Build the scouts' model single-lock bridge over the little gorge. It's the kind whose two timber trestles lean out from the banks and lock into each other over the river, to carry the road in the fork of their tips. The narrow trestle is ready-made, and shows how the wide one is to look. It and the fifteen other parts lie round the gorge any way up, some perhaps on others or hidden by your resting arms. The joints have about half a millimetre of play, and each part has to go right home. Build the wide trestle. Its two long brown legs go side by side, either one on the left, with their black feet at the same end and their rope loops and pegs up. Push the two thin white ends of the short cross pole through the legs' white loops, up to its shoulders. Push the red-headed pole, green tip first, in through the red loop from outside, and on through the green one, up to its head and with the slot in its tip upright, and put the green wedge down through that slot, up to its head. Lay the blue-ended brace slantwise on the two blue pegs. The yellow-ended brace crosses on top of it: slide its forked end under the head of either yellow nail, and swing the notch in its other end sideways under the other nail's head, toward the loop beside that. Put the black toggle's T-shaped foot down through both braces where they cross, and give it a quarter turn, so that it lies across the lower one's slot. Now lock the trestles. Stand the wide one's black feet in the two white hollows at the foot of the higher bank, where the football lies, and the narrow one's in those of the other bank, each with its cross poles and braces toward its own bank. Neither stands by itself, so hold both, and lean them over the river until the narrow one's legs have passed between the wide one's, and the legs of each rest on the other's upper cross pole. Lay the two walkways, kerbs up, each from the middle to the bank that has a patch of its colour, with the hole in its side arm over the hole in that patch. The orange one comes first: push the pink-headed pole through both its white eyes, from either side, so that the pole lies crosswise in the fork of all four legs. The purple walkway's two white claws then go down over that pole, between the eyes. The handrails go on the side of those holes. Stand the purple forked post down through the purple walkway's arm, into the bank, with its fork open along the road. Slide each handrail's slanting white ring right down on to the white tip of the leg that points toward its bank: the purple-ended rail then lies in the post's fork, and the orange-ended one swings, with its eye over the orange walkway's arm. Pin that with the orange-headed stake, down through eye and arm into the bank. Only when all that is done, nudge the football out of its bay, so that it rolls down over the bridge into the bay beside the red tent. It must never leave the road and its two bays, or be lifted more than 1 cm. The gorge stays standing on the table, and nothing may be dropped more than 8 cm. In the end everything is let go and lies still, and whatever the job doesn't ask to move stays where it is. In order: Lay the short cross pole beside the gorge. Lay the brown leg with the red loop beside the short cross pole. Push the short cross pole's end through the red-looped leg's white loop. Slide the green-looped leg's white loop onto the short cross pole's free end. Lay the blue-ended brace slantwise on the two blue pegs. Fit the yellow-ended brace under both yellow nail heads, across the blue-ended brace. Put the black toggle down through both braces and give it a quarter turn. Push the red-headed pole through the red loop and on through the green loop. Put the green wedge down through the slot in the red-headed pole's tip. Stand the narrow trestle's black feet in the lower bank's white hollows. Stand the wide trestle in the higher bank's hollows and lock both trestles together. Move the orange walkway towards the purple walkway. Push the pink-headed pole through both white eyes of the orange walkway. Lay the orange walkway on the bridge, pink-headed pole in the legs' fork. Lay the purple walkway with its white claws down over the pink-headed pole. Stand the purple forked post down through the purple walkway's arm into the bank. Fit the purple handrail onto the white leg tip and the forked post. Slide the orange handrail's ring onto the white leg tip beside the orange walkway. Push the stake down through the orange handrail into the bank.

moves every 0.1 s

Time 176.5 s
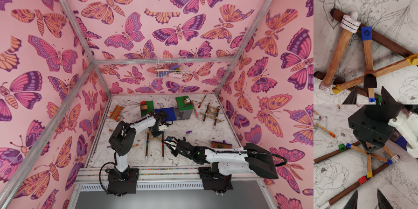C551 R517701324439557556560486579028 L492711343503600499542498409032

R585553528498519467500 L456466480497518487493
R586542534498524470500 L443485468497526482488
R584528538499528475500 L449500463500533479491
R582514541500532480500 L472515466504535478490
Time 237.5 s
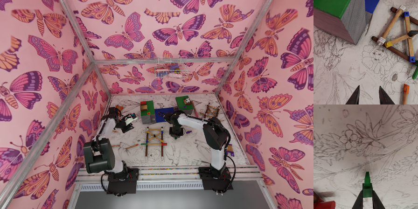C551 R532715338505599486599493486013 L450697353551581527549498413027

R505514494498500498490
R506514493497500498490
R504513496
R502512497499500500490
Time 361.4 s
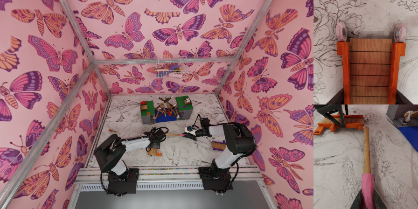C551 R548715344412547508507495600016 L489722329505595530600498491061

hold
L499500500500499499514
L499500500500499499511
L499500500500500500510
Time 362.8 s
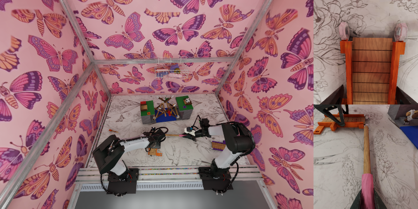C551 R547717343412547507506495600016 L489720328506595531600497491072

R493515502 L502458491
R496509506 L494452492497510503495
R499503507502502499490 L484451495493520507495
R501501506502502499490 L478458499490532510483
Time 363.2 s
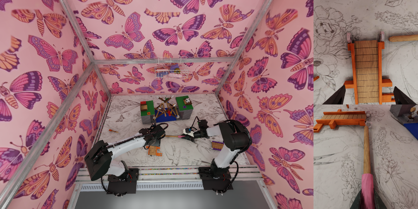C551 R545720344412546507506496600016 L489704329509594532598496482064

R501501504 L475466498488540511486
R501502502 L478477496486547509480
R501502502 L483483496486551507486
R501502502 L487485500488553503479
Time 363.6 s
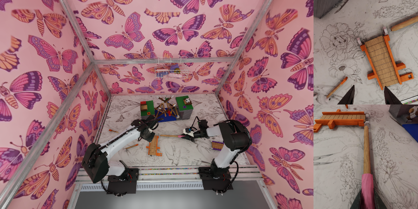C551 R545720344411546508507495600016 L480696332510598520585501448038

R501502502 L490488503490554500486
R501502501 L493492507493554496480
L495495510495554493487
L499503515498554490493
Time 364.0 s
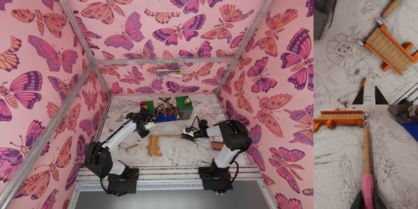C551 R546720344412547509507495600016 L474694337517598507554497416015

L502510521501554487500
L505527522502550486500
L508540525504546484500
L513545522505537485500
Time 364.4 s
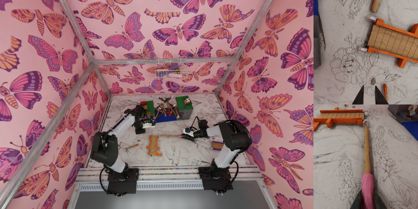C551 R546720344412547509508495600016 L471703344525597497514493401015

L515547517504528487500
L518535513505519489500
L518525513505513490500
L515513509504508491500
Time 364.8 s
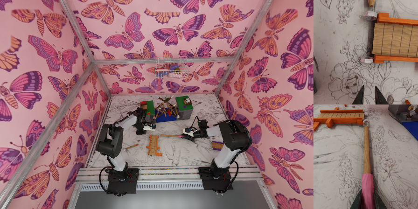C551 R546720344412547509508495600016 L472715348529596495495497400015

L513507505502505492500
L511504500499504493500
L509503497498503494500
L508503496497502495500
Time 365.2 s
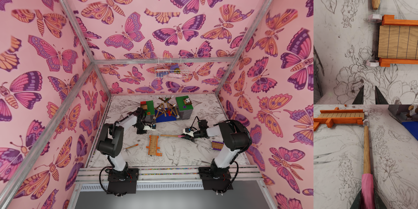C551 R546720344412547509507495600016 L473715350531595498493500400015

L508503496497502495500
L507503495497501495500
L505502496498501497500
L503500497
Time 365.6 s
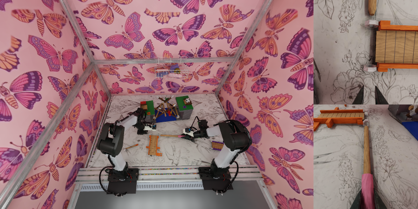C551 R546720344412547509507495600016 L475716349535594495492498400015

hold
hold
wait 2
L502505499
L504509498499501500500
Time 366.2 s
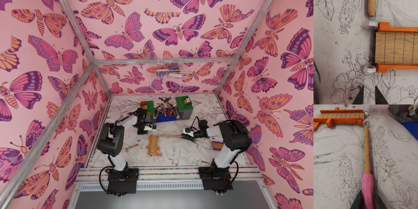C551 R546720344412547509507495600016 L475716348535593495491498400015

L505511497
L506511497
L507508499
L507507502
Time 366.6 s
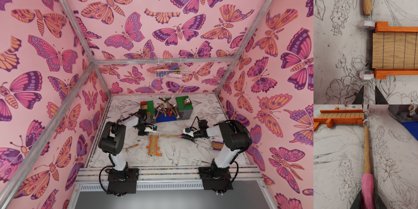C551 R546720344412547509507495600016 L476720348535593493490497401015

L507508503
L507508502
L505506501
L503503501
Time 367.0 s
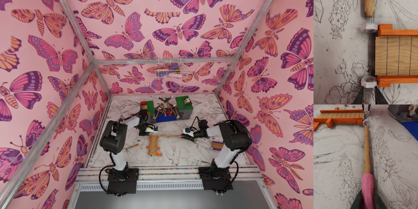C551 R546720344412547509507495600016 L478722348535593494489497401015

L502501501
hold
hold
hold
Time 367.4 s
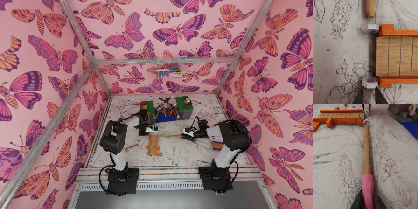C551 R546720344412547509507495600016 L478722348535593494490498401015

hold
hold
hold
hold
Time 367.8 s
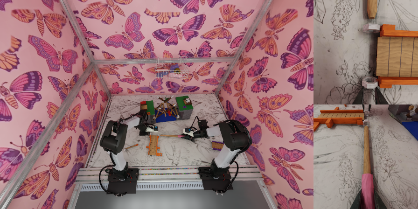C551 R546720344412547509507495600016 L478722348535593494491497400015

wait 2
R498496500501501499490
R496493499503502498490
R494493500503502498490
R493495503502503498490
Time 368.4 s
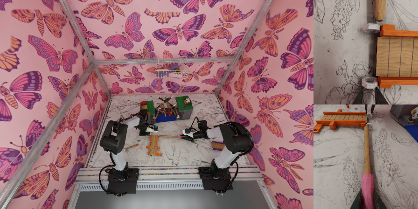C551 R544719342412547509507493600016 L478722348535593494491497400015

R493501506500503498490
R492505505499503498490
R495505505499503498490
R493505505
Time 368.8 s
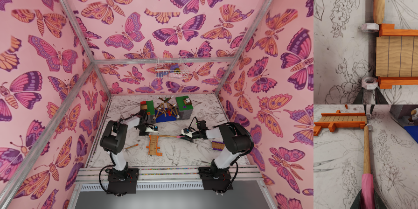C551 R542719343413548510508494600016 L477722348534594494491497400015

R492504505 L502499500
R492504505 L503499499
R491504506 L505498499
R489503506 L506498499
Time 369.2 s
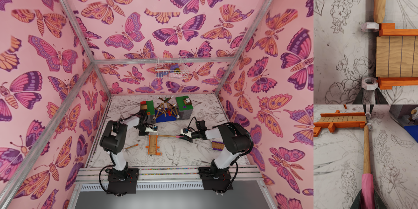C551 R541719343413548510509495599016 L476722349532594495492497400015

R489502507 L507498499
R490502507 L508498498500502497500
R492501506 L510497498500502496500
R492501506503500500490 L510497498500502496500
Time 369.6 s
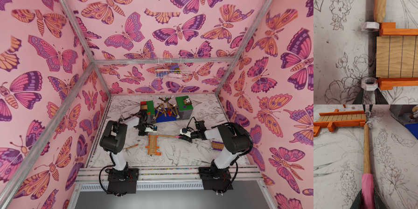C551 R540719343414549510510497599016 L475723349531595495493497400015

R492500507504500500490 L510497498500502496500
R492500507504500500490 L510497498500502496500
R492500507503499500490 L510497498500502496500
R492500507503499500490 L510497498500502496500
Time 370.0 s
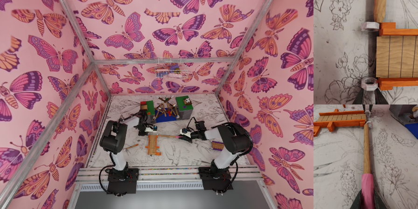C551 R540719343414549510510496599016 L475723349531595495493497400015

R492499507503499500490 L510497498500502496500
R492499507503499500490 L510497498500502496500
R492499507503499500490 L510497498500502496500
R492499507503499500490 L510497498500502496500
R492499507503499500490 L510497498500502496500
R492499507503499500490 L510497498500502496500
R496497509504500500490 L510497498500502496500
R500496510505501500490 L510497498500502496500
R502494513505501500490 L510497498500502496500
R503493515506500500490 L510497498500502496500
R505494513505500500490 L510497498500502496500
R506494511505500500490 L509497498500502496500
R506495509504500500490 L507498498499501496500
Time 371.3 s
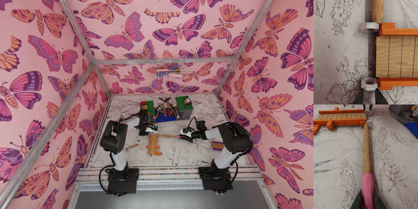C551 R542720343414550511510495599016 L477722349533594495491498400015

R506495509504500501490 L504498497
R506495508504500501490 L502499498
R506494508504499501490
R506495506503499501490 L497500500
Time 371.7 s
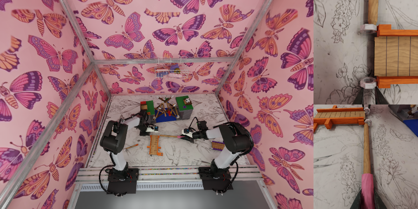C551 R544720343414550511510495599016 L480722348537593494490497401015

R506496504 L495501501
R504496504 L493502502501499504500
R502495504 L491502502501499505500
R501494504 L491502503501498505500
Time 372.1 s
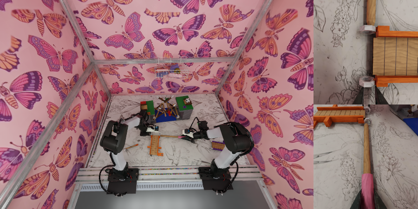C551 R546721343415551511510494599016 L481721348539592493489497401015

R500494504 L491502503501498505500
R500494505 L491502503501499505500
R500494505 L492502502501499504500
R500495505 L495501502
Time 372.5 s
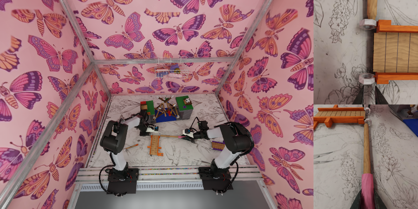C551 R546720343414550511509494599016 L479722348536593494490497401015

R499496504 L497500502
R499497502
hold
hold
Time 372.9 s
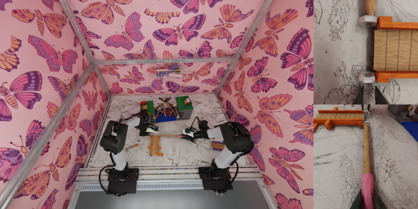C551 R546719344413549511509493599016 L478722348534594494490497401015

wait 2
R502499502 L503498503
R504498503 L505497504501500499500
R504499502 L506497504
R501500499499499498490 L506497504
R498501495499498497490 L506497505
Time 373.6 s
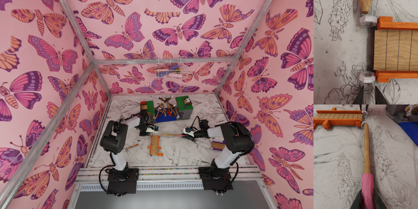C551 R546719345414549512509493599016 L479722348534594494490497401015

R498502496499499497490 L506498505
R500503497499501496490 L507498504
R501504498499501496490 L507499503
R501504498499501496490 L507500502
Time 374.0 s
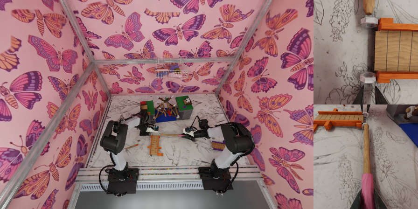C551 R546718344413549511509493599016 L479722348535594494490497401015

R501505498498501496490 L507500502
R501505499499501496490 L506500503
R501505499499501496490 L506500503
R502504500499501497490 L505500503
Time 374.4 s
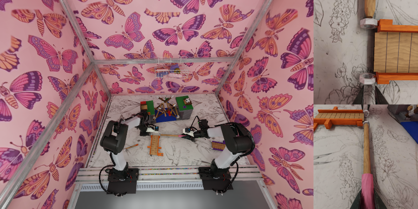C551 R546719344414551511509493599016 L479722348535594494490497401015

R502503500 L505500503
R501502500 L504500503
L503500503
L502500502
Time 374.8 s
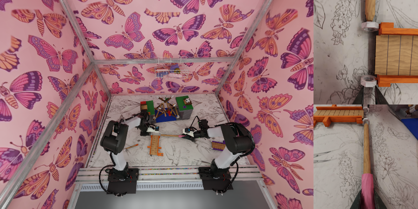C551 R546719344415552511509494599016 L480722348535594495490498400015

L502500502
hold
hold
hold
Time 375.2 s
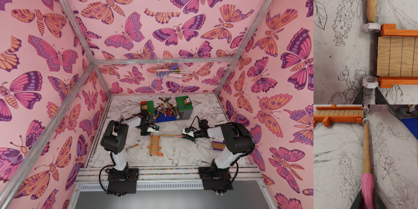C551 R546719344415552511509494599016 L480722349535594495490498400015

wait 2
R498499500
R496497500
R496499498
R496501496500500500490
R496504497499500500490
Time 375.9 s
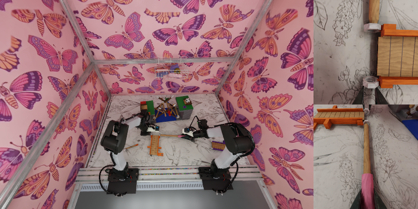C551 R545719344415552510509494599016 L480722349535594495490498400015

R496506496
R496503499500500499490
R496500502501501500490
R497500502
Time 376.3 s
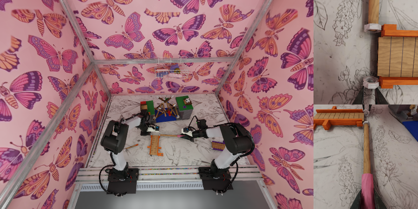C551 R544719344415552511509494599016 L480722349535594495490498400015

R499501501
hold
hold
hold
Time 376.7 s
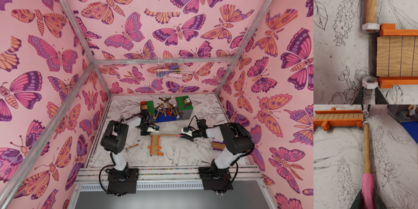C551 R543718345415552511509494599016 L481722349535594495490498400015

hold
R500502499
R500502498
R500502498
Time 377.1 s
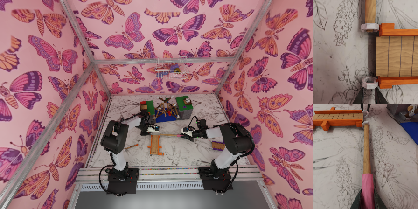C551 R543719345415551512510493599016 L481722349535594495490498400015

R500501498
hold
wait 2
R495503498498499499490
R491505496
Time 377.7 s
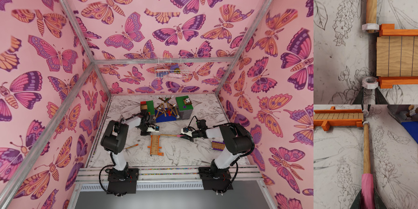C551 R543719344415552511509493599016 L481722349535594495490498400015

R487504498
R487503501
R486500507500501500490
R486498511501502500490
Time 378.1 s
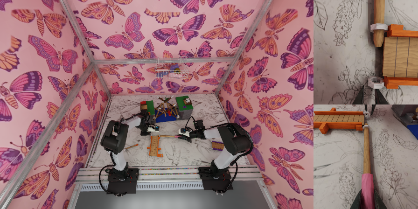C551 R538719343415552509507494600016 L481722349535594495490498400015

R490498511
R490498511
R489498511
R490498510
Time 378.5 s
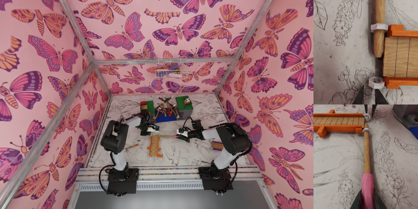C551 R535719343415553509508495600016 L481722349535594495490498400015

R490498511
R491499511
R490499511
R490498511
